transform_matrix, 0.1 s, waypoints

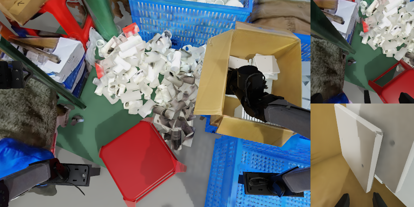R 418 -240 76, 80 9 -59, -60 9 -79, 30. L 277 447 311, 50 0 -87, 2 -100 1, 92. Camera 46 27 794, 31 3 -95, 4 -100 -2
right matrix: 0.021 -0.601 0.799 0.418 -0.992 0.087 0.092 -0.240 -0.125 -0.794 -0.595 0.076; gripper: 0.030
left matrix: 0.866 0.016 0.500 0.277 0.018 -1.000 0.000 0.447 0.500 0.009 -0.866 0.311; gripper: 0.092

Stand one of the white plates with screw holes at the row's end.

right matrix: 0.020 -0.613 0.790 0.421 -0.993 0.080 0.087 -0.242 -0.117 -0.786 -0.607 0.065
